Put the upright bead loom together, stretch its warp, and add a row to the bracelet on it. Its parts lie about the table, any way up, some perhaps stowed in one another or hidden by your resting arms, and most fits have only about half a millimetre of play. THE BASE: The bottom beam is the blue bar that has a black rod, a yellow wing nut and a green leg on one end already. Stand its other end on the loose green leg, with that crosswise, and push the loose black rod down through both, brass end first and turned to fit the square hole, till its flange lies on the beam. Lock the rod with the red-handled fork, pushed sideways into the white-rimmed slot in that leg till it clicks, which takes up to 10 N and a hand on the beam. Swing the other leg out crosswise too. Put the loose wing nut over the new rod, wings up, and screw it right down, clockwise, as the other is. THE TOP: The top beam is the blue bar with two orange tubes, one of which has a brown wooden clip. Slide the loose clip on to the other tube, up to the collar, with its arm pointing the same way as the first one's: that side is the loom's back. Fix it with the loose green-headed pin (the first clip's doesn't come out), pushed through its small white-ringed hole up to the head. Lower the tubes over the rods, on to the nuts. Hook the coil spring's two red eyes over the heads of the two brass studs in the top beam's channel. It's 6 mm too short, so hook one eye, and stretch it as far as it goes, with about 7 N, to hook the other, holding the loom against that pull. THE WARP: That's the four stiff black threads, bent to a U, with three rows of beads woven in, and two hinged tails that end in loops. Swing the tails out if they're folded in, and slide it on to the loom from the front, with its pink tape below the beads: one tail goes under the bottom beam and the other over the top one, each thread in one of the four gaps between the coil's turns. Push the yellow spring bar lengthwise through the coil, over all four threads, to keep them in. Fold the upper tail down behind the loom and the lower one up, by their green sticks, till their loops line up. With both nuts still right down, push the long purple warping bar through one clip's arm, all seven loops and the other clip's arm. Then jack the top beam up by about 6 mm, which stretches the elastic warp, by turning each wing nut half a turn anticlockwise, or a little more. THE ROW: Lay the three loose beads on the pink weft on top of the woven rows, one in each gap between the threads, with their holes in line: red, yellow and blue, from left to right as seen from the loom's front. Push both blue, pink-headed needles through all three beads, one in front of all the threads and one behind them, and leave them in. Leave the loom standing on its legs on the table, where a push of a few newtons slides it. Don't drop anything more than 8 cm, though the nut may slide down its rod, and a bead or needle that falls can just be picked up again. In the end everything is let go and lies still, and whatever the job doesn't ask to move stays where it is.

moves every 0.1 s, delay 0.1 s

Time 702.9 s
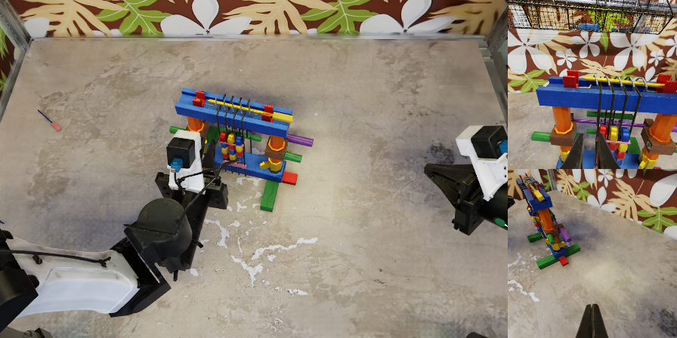C562 R568639320439541568575500566000 L483639334517503598598496483013

L467510506488495499500
L461513507486493499500
L456514508484490497512
L458521508482490497512
L467522507483492498507
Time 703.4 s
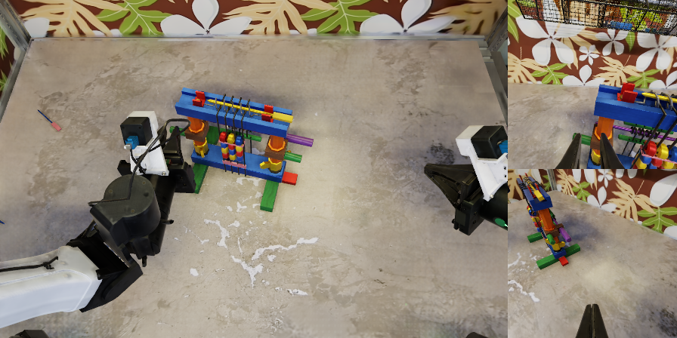C562 R568639320439541568575500566000 L468638337507512599599490495021

L468520510483491497500
L467518512483489495500
L472513509486491496500
L470514509485490495500
L468517509484489494500
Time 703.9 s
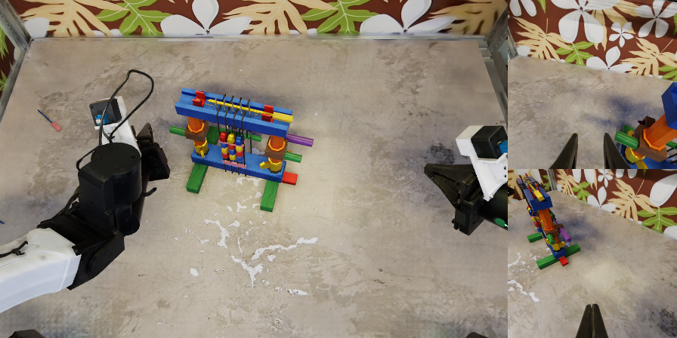C562 R568639320439541568575500566000 L454644342493531595598487511024

L474512508487490495500
L472516509486489495500
L470523510483488495500
L475521508485491496500
L472521508484489496500
